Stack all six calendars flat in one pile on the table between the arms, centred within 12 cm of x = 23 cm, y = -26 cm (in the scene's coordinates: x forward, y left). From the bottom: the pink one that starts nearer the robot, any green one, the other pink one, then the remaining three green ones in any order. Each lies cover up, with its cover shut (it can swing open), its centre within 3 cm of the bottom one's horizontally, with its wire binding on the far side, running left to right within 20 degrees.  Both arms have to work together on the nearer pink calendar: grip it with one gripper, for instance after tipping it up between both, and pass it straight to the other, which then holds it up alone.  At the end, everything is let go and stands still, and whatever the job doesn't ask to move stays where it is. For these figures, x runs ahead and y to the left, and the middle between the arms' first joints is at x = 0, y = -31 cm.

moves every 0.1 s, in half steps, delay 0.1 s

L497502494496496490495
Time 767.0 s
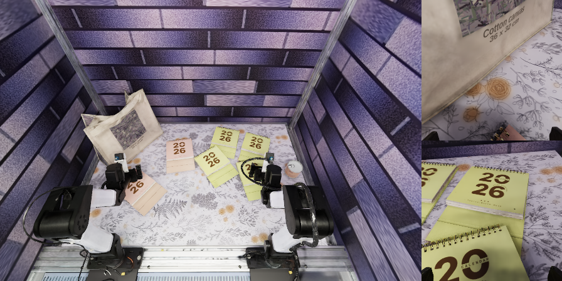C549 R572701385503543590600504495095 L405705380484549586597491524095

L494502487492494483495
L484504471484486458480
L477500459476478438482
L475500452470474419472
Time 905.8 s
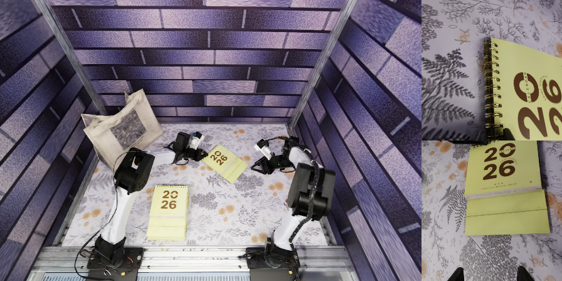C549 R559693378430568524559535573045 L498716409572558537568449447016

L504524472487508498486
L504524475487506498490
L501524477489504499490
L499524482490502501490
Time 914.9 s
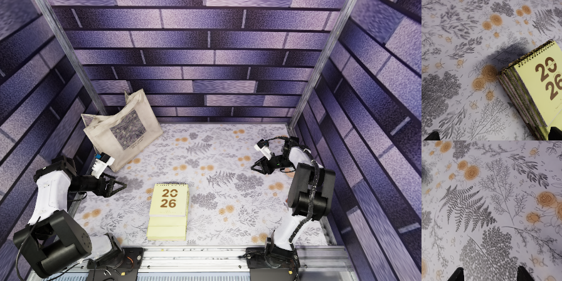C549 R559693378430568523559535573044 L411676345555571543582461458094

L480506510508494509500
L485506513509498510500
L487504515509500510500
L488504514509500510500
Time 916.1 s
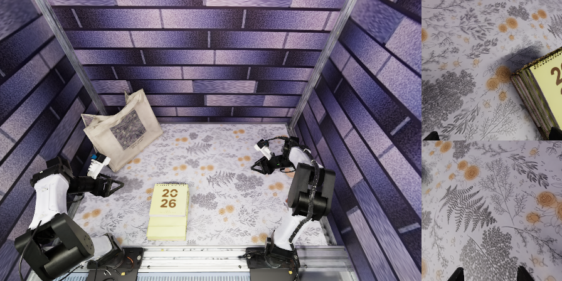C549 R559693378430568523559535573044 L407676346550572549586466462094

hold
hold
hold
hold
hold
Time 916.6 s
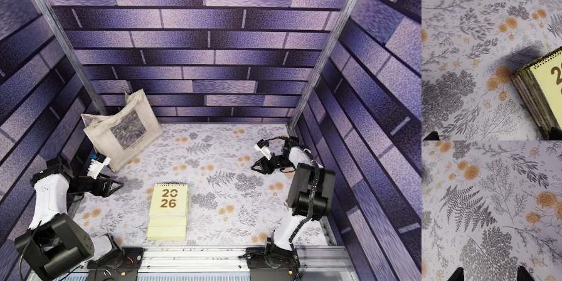C549 R559693378430568523559535573044 L407676346550572549586467462094

hold
hold
hold
hold
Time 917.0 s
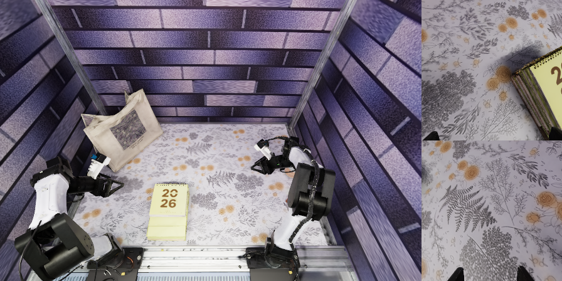C549 R559693378430568523559535573044 L407676346550572549586467462094

hold
hold
hold
hold
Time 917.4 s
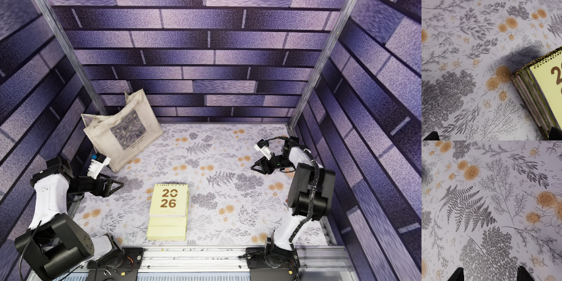C549 R559693378430568523559535573044 L407676346550572549586467462094

done
